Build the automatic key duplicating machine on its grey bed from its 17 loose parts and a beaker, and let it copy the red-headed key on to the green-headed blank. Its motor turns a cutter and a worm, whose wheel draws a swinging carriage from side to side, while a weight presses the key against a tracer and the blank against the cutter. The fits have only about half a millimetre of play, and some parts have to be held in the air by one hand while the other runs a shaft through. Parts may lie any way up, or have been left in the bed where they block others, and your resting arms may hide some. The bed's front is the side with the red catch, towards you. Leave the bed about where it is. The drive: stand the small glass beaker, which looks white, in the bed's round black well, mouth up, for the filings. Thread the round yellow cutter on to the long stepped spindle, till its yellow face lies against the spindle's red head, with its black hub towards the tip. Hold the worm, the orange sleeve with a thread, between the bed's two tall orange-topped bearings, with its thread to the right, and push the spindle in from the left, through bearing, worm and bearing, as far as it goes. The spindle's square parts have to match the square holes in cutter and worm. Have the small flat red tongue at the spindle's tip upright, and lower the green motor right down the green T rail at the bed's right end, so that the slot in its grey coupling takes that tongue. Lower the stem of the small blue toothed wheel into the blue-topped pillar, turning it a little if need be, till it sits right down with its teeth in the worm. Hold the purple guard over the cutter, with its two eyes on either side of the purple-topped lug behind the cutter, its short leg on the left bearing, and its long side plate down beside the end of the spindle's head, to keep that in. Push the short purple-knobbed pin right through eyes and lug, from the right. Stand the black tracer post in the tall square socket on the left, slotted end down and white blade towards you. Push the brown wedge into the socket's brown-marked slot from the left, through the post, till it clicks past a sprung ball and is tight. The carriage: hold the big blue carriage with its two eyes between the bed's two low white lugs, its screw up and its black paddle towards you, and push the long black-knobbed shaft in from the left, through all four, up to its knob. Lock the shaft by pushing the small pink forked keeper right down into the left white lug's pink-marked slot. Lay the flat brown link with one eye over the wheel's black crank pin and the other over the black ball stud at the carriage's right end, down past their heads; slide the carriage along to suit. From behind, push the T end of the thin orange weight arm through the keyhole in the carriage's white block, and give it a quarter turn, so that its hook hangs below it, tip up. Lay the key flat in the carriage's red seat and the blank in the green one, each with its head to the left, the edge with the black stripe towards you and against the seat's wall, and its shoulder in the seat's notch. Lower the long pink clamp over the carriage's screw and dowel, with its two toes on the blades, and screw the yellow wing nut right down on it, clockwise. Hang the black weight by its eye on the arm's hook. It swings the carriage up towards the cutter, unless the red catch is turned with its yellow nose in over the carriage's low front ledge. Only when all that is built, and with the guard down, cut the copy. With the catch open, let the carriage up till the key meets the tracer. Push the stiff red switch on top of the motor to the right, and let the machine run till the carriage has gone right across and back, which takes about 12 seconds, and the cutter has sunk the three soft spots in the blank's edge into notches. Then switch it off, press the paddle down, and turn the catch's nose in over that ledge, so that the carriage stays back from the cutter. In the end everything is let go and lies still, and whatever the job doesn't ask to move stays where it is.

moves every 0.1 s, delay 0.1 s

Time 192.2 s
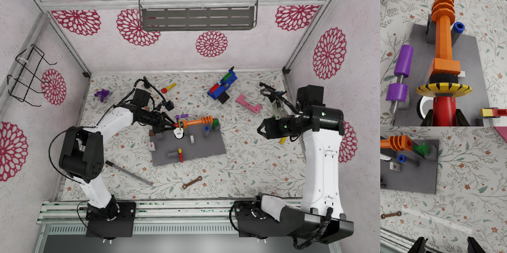C564 R564661325470589534594522526038 L481698346581559499519473405021

L500500506514499502490
L500500506514499502490
L500500506514499502490
L500500506513499502490
L500499506513499502490
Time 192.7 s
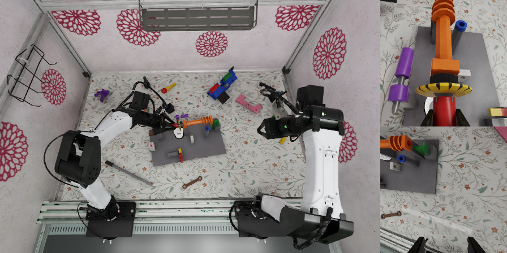C564 R564661325470589534594522526038 L481699346579560507519486403021

L500499506514499502490
L500500504513499502490
L500500503511499502490
L500500503508499501490
L500500502506500501490
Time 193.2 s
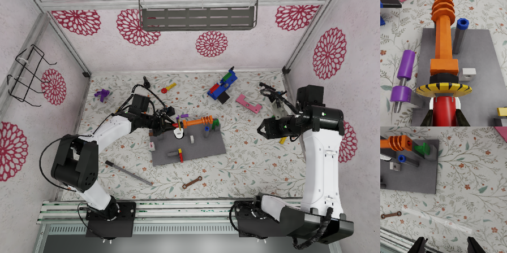C564 R564661325470589534594522526038 L481699346578561514519497402021

L500500502504500500490
L500500502504500500490
L500501502504499500490
L500501502504499500490
L500500502
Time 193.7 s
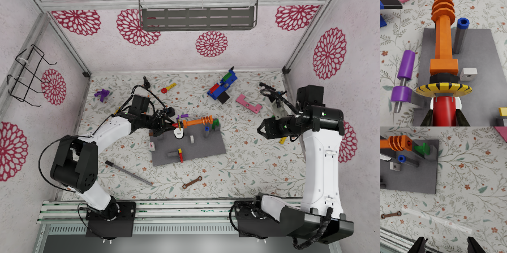C564 R564661325470589534594522526038 L481699346578561515519500402021

L501500502
L500500502
L501500502
L500500502
L500500502
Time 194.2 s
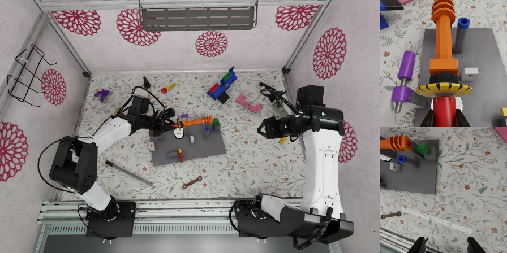C564 R564661325470589534594522526038 L481699346578561516520501402021

L500500502
L502499502
L504499502
L505499502
L506500501
L506500501
L505500501
L504500501
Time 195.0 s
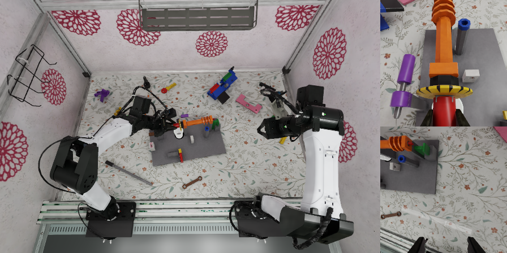C564 R564661325470589534594522526038 L482699346577561517520503402021

L503500501
L503500501
L503500501
L503500501
L503500501
L503500501
L503500501
L503500501
L503500501
L502500501
L502500501
L502500501
R495499506501494501500 L501500501
R489497512501487501500 L500500500500500500490
R482496522501480502500
R474498527500475503500
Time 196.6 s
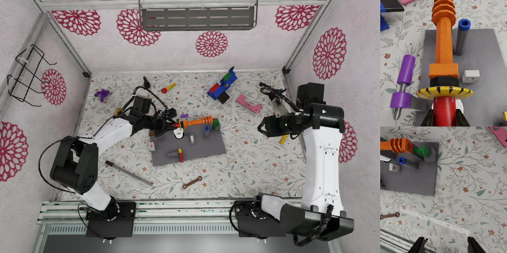C564 R564660328469589534593521530038 L482699346577561518520503402021

R468500528500472505500 L500500500500500500518
R465501526500471506500 L500500500500500500518
R463503525501471507495 L500500500500500500516
R462504524501471507495 L500497499502503499500
R460507523501471508495 L500495499503503499500
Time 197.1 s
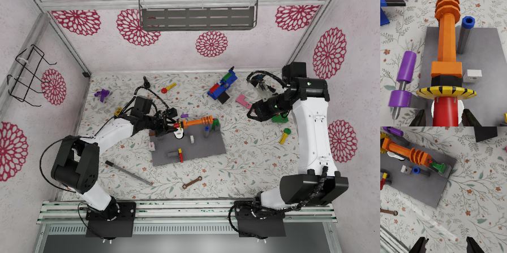C564 R554659342459588524579521558035 L482700347576562518523501403037

R459509522501471508500 L500495499503503499500
R469508511499479507500 L500495499502503499500
R468509509499479508500 L500495499502503499500
R466510509499478508500 L501495498501502498500
R469508507499481508500 L502496497
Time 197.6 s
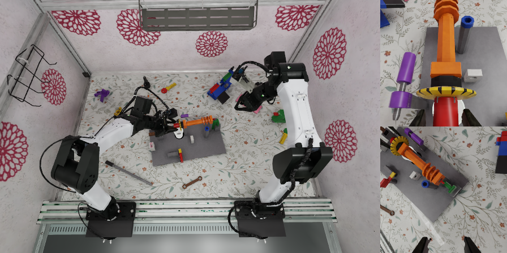C564 R543662352449585514559522578032 L482700347576562518521503402037

R465514507498480508500 L502496497
R464516506498479508500 L501497498
R467512506499482508500 L500497499
R464517504498481509500 L492494495499501500500
R463519502498480509500 L485491491498502501500
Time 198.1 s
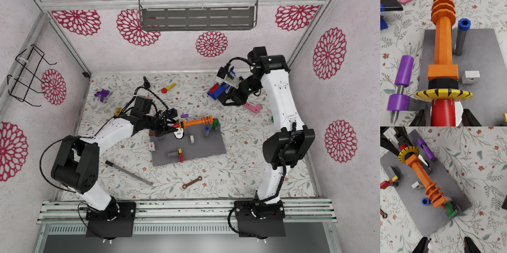C564 R532667359443582505538521590032 L483699346577561517520502402037

R467516502498482509500 L482490491
R464520500498481509500 L476487495499499502500
R462522498497481510500 L472485499499497503500
R465519497498482510500 L473486500499497504500
R464521495497483510500 L471489511500493505500
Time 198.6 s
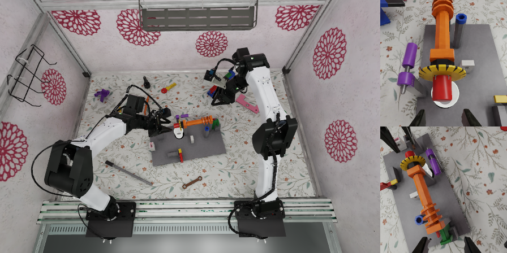C564 R520675364438579495517519597032 L475695345576563517521502402037

R466521493497483509500 L470493519500491507500
R465522493497483510500 L465498527500488509500
R472517491496486508500 L471501523500489509500
R473520489495487508500 L469508524498488511500
R473520489495488508500 L466515525496487512500
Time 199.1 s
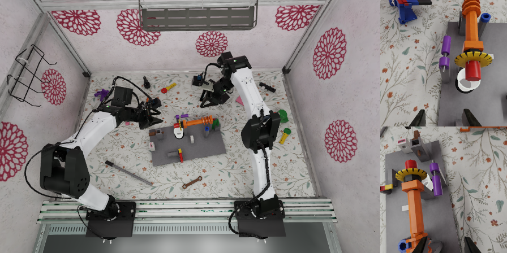C564 R508682366435575486497516599032 L466689353572564526530506405037

R469523489496487508500 L459516531496484513500
R475519489495490507500 L466517524496487511500
R479518488494492506500 L465518522495487511500
R483515488494495505500 L464517523495486512500
R482515489494496505500 L457517529496483513500
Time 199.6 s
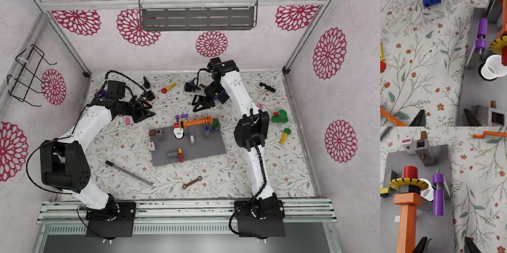C564 R500689365435573479485515598032 L455690362562570535541508409037

R485514488493497504500 L464516522496486511500
R488512488493497503500 L463517520495486510500
R493510489492498503500 L460517520494485511500
R496509489492499503500 L453517525495483512500
R496509490492499502500 L462516518495485510500
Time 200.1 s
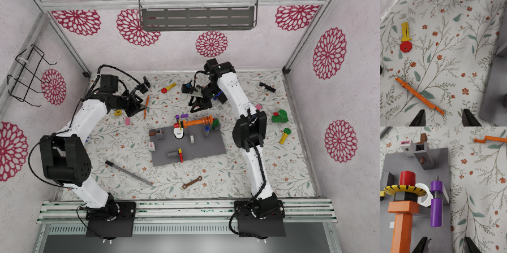C564 R497691364434572479482513598032 L444691371550575542552513416037

R496509489492499502500 L461518516495485510500
R497506491493499502500 L459518516494484510500
R498504492494499501500 L451518521495482511500
R499504493495499501500 L459516516495485510500
R499502495 L458517514495485510500
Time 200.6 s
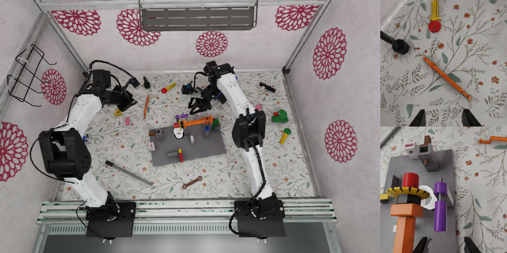C564 R497693363433569474482518597032 L431692379537579548563516424037

R499498498 L456517513494485511500
R500498499 L449518517494483511500
L457517512495485510500
R501499501 L456518509494484510500
R500499501 L455518508494484510500
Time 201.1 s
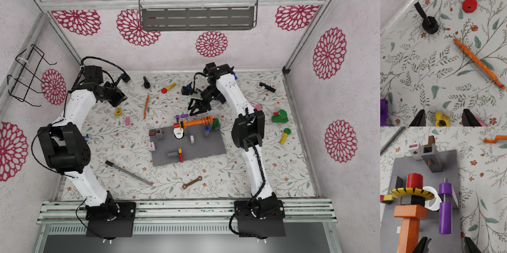C564 R496693361433568472481520596032 L418694385524583551571521433037

R501499502 L449518512495482511500
R500499502 L456518509495485509500
R500499501 L455519507495485509500
R500499501 L454519507495484510500
R500499501 L449518509495483510500
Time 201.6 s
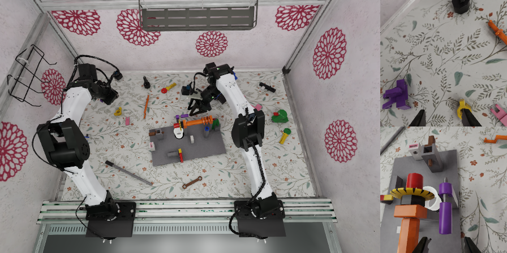C564 R496693361433568472481520596032 L405696389511585552578526442037

L456517505495485509500
L460518504495486508500
L465518502495487507500
L466518504496488507500
R500499501 L467518502496489507500
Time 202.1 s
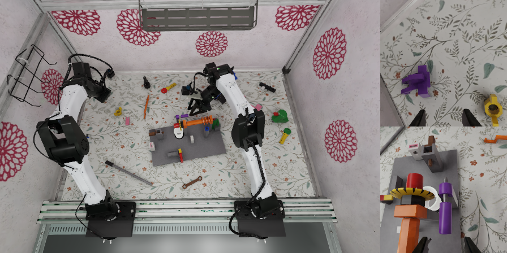C564 R496693361433568472481520596032 L393698392499586551582530451037

L470517501496490506500
L477514501497491505500
L480514501497492504500
L482516501497493504500
L481517502497493504500
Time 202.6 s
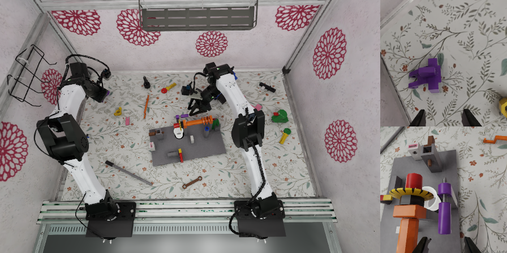C564 R496693362432568472481520596032 L388700393495586550584531455037

L480518502497492504500
L480518502497492504500
L481515502497493504500
L483513502498493504500
L485511501498494504500
